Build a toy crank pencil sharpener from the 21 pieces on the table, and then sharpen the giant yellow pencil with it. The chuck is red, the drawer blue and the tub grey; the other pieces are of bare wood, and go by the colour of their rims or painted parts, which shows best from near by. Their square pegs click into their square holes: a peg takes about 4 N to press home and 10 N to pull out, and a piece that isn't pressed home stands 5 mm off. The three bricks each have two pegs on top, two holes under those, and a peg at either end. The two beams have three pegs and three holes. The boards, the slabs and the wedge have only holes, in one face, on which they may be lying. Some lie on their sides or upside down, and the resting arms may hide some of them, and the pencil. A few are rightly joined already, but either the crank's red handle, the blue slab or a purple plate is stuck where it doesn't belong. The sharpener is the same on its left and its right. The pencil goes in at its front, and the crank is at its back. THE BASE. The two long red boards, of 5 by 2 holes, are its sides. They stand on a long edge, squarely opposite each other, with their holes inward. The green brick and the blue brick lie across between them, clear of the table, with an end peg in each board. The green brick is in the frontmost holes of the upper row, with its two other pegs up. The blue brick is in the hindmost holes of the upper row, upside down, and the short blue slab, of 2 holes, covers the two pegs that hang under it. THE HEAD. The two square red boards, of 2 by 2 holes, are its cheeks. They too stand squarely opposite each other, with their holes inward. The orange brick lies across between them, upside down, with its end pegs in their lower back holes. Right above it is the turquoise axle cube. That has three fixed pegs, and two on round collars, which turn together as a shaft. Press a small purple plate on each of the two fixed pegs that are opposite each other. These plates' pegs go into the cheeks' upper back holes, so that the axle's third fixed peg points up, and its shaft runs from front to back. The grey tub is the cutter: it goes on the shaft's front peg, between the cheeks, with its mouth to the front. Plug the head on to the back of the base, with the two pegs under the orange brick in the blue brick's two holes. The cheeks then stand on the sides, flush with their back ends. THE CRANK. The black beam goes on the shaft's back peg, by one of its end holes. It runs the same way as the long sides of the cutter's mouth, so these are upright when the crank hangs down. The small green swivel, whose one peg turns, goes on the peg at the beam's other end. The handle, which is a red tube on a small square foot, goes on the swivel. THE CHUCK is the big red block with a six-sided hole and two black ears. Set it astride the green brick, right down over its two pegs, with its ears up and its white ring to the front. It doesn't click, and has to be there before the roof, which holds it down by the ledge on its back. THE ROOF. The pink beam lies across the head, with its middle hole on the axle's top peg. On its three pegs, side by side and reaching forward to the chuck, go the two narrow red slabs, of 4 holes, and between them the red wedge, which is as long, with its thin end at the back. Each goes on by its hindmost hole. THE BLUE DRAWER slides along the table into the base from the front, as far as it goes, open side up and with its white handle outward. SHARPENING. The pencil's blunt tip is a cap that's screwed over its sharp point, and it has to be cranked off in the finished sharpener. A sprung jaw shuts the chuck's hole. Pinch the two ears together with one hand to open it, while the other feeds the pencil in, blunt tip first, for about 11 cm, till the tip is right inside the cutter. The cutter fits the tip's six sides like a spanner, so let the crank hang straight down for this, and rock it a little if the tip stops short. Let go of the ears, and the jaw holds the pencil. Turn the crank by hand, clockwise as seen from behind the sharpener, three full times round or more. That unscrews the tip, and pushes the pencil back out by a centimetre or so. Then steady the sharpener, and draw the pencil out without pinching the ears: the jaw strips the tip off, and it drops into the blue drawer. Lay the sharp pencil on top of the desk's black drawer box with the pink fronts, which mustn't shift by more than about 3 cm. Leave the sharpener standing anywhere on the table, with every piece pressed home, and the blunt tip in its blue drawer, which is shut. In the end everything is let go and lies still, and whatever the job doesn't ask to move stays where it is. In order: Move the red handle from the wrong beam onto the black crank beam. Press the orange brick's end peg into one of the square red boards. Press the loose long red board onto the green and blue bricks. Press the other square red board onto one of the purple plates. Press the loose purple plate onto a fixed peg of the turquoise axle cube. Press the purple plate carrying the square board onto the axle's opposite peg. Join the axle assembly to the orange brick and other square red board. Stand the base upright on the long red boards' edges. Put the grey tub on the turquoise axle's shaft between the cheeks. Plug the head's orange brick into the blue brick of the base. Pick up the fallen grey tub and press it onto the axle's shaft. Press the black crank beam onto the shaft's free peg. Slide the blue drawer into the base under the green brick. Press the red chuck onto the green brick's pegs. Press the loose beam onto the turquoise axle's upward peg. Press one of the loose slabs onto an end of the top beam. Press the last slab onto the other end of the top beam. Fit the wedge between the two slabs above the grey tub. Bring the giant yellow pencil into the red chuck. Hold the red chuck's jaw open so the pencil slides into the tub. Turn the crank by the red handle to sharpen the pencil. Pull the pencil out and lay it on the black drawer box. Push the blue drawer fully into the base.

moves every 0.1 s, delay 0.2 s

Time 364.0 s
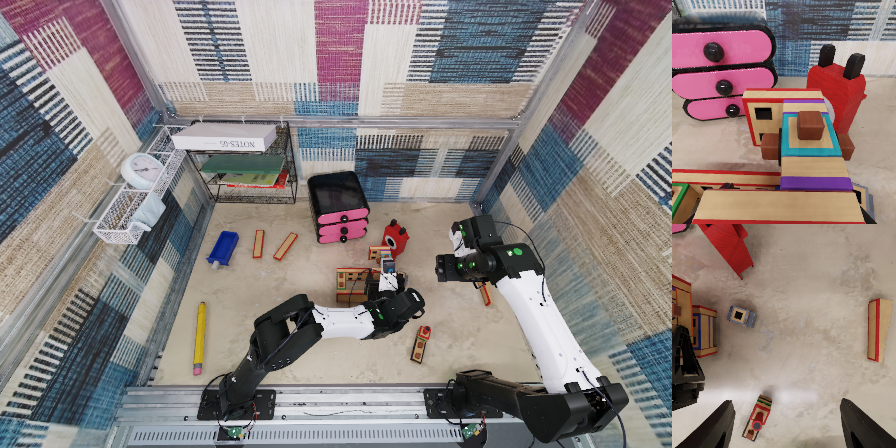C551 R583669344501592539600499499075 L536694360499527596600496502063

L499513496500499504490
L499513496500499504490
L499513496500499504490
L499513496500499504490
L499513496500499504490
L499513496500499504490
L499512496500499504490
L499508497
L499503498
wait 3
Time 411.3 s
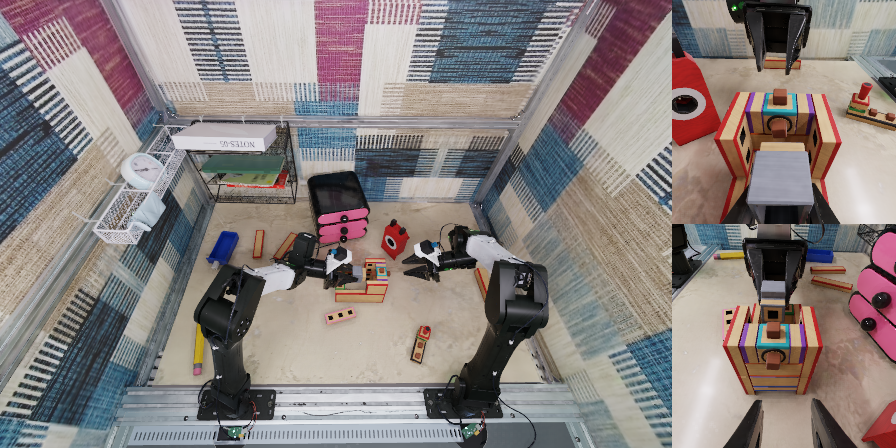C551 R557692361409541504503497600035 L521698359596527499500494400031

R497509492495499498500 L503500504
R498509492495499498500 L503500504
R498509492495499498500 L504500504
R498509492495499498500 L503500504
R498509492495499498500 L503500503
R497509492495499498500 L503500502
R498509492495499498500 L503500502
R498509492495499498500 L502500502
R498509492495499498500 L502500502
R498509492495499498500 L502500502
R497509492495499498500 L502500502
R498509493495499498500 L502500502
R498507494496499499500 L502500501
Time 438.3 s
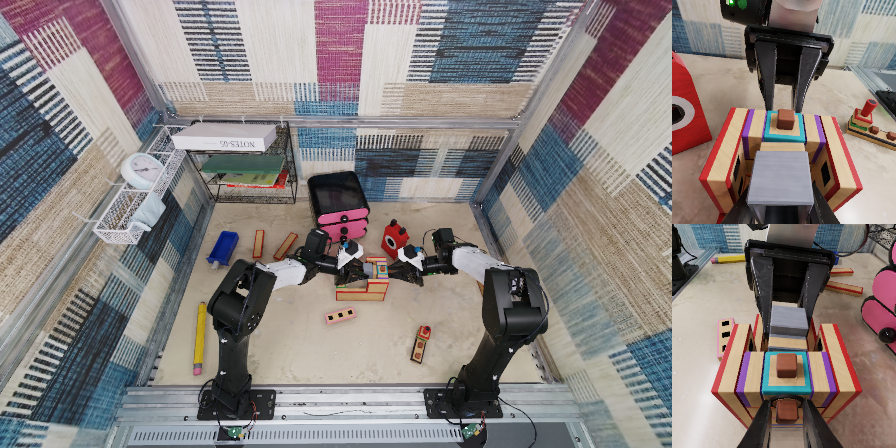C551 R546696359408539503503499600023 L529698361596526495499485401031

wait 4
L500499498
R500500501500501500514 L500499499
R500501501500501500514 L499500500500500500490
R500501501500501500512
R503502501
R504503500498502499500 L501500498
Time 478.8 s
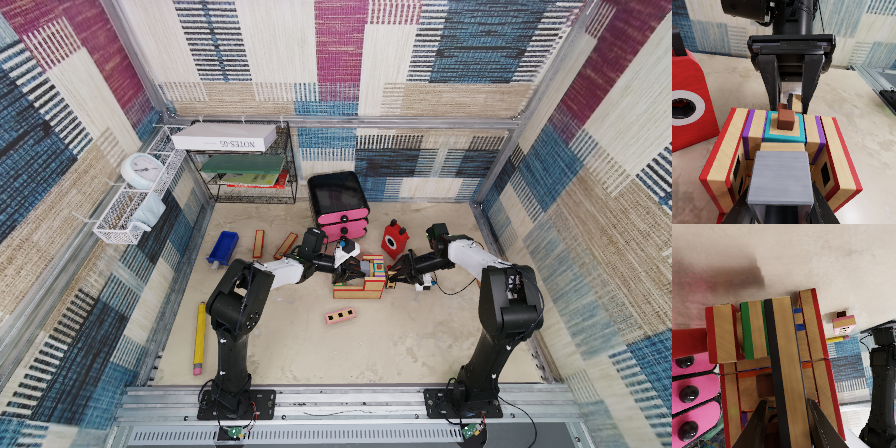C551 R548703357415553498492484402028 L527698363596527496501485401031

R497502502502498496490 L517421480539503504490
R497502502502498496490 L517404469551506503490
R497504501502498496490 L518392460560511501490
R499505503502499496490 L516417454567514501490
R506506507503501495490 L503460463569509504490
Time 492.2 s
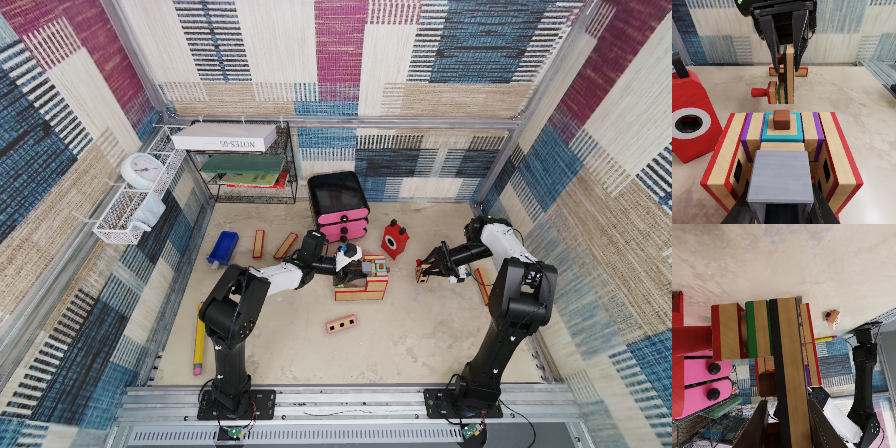C551 R572694357417556497495486401027 L527695360596527502503496400031

L488501496498496499490
L491503496497498500490
L493506496497499500490
L496506496497500500490
L497508496497500500490
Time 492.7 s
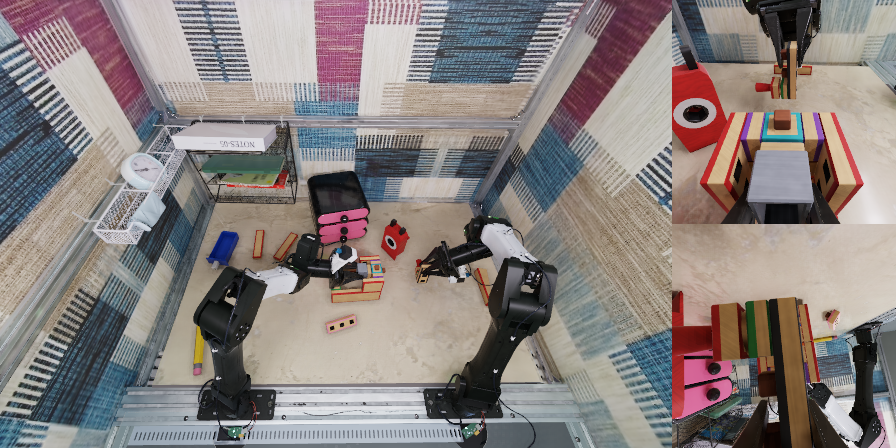C551 R572694357417556497495486401027 L524695360596526506507496400031

L496509495496500500490
L496510495496500501490
L496512495495500501490
L497512496495500501490
L497512495495500501490
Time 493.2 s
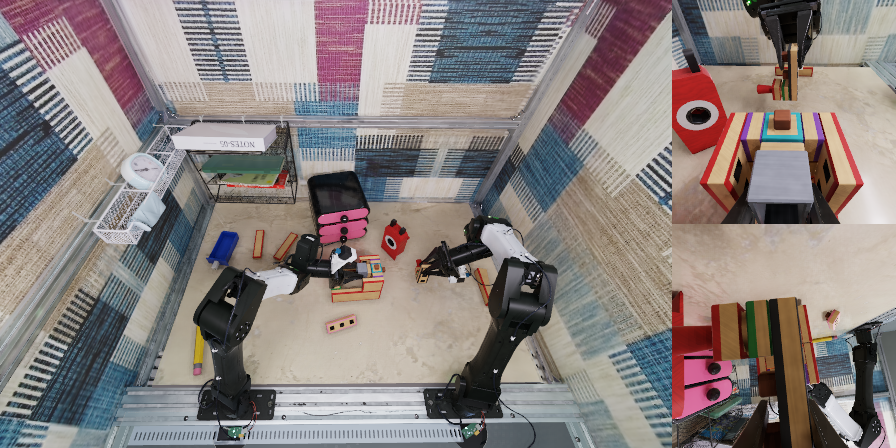C551 R572694357417556497495486401027 L524695360596525507508498400031

L497513495495500501490
L496513495495500502490
L497513495495500502490
L497513495495500502490
L497513495495501502490
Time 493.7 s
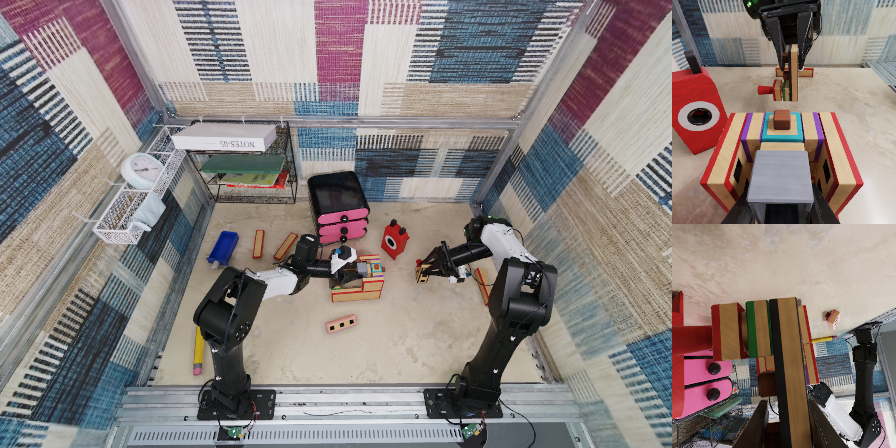C551 R572694357417556497495486401027 L524695360597525507508498400031

L497513495495501502490
L497513495495501502490
L497513495494501502490
L497513495494501502490
L497513495494501502490
L497513495494501502490
L497513495495501502490
L497513495495501501490
L497512495495501501490
L498511494495501501490
L499511495496501501490
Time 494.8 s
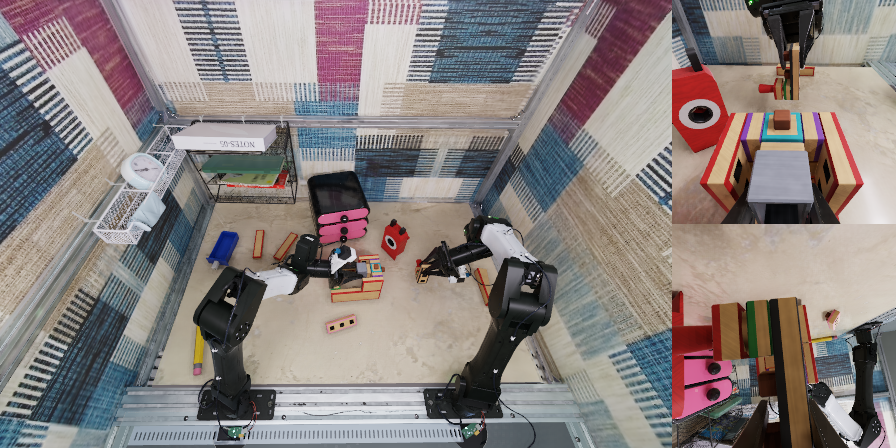C551 R572694357417556497495486401027 L524695361596525508509498400031

L499510495496501501490
L499510495496501501490
L499510495496501501490
L499510495496501501490
L499510495496501501490
L499510495496501501490
L499508496496501501490
L500506497497501500490
L500505497
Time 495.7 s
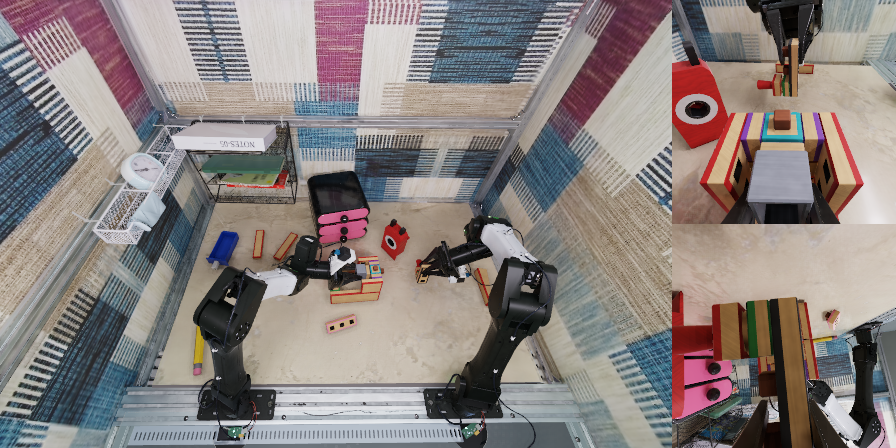C551 R572694357417556497495486401027 L523697360596526507509496400031

L500504498
L500504498
L500503498
L500502498
L500502498
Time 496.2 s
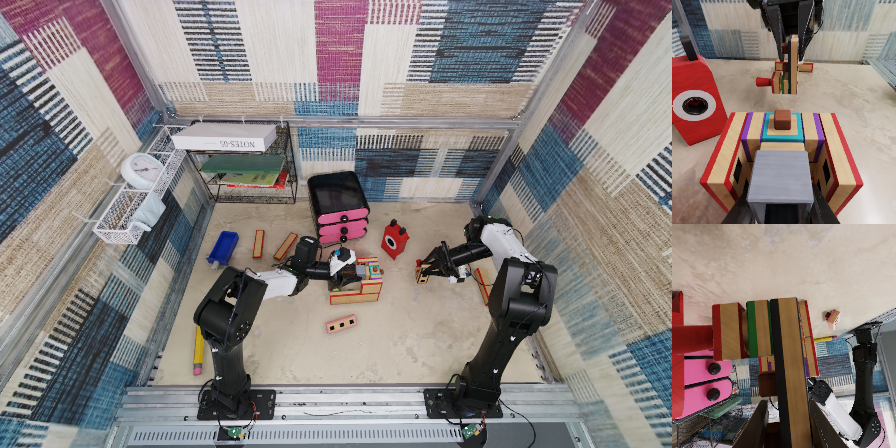C551 R572694357417556497495486401027 L523698360596527507509495400031

L500502499
L501502498
L500502498
L500502499
L501502498
L501502498
L500502499
R495492500513490494490 L500502499499501500516
R491484500526481489490 L501502498499501500516
R487472500541470482490 L501502498499501500514
R483461499552463479490 L500505499
R484451500558459476490 L499507499496500502500
R487449502560459475490 L499508499496500502500
R490448503560459474490 L489506499496499503500
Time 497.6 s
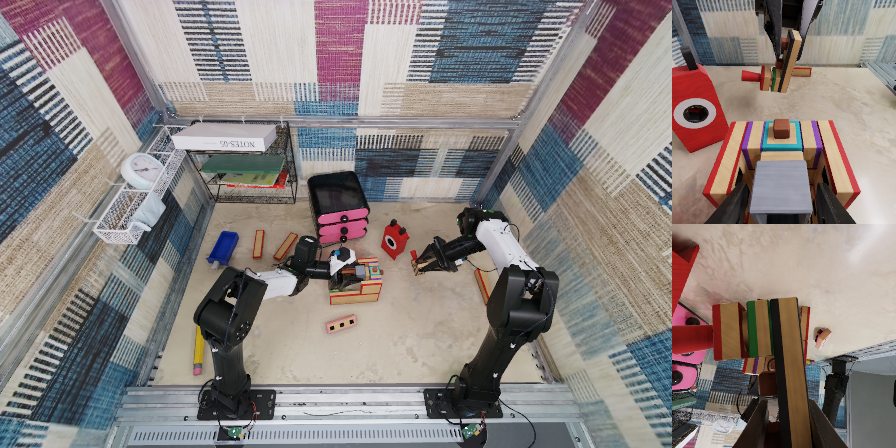C551 R567687357427569496523518404027 L524696359597524506507497400045

R492446504560459473490 L479504499496499503500
R495440506562461472490 L465494502491498503508
R496434508563462471490 L456485501486497503508
R502430515565464469490 L453470504476495502505
R506428523566467468490 L454459506467494500500
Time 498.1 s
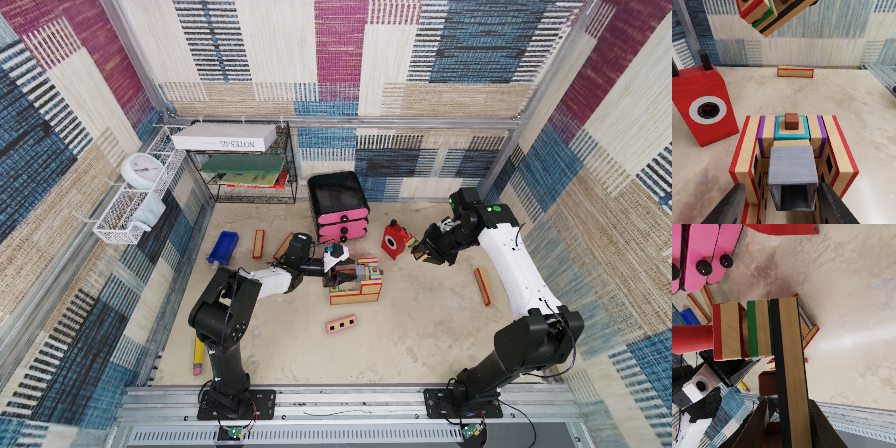C551 R561667355449584516573553456027 L517693362597524508509496400050

R520451546559475469490 L457449502460494498500
R531473566551482471490 L457447495453493497500
R523498577544477470490 L462452485451493496500
R512515579540470468490 L468455478451493495500
R479512562539456466490 L484471476457495495500
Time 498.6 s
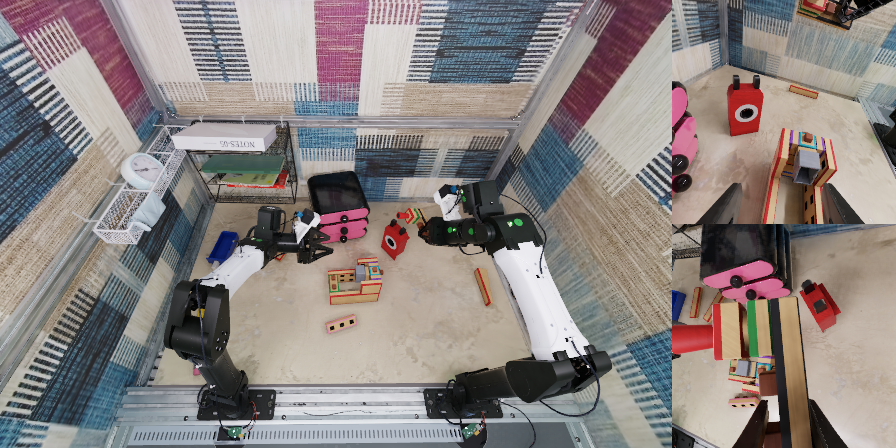C551 R565651364465579551594530517027 L499670371597522512518470406053

R456503544540447466490 L497482478463497496500
R435488523542440468490 L508496483472498498500
R423483510543437471490 L513504489480499499500
R419484499542437473490 L512505491486499500500
R419487493542438475490 L508506493491499501500
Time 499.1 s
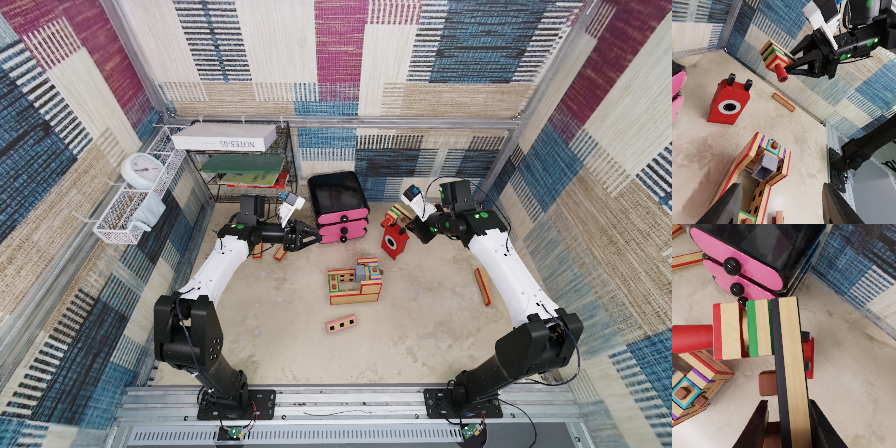C551 R556661379464575556570483569027 L493658367597521510521439424053

R428487490539445479490 L502507495492498502500
R436484490537451484490 L500508496494498502500
R450480493533461490490 L501508496494499502500
R458478495529468494490 L501509496494499503500
R467479497524476497490 L500508496494499503500
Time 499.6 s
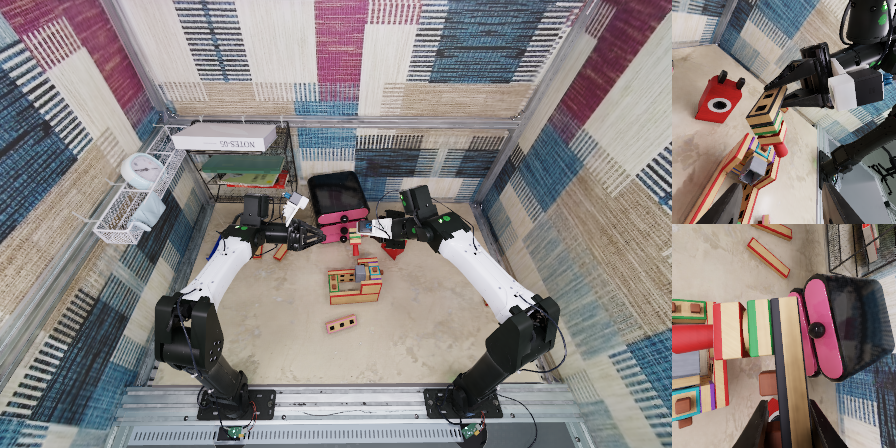C551 R528663373447571546499445583027 L495657366598520509520435427053

R472480499521481499490 L500508496494499503500
R476481500517485501490 L500508496494499503500
R478482500515488502490 L500508496494499503500
R481482502513491503490 L500508496495499503500
R484482503511494504490 L501507496495499502500
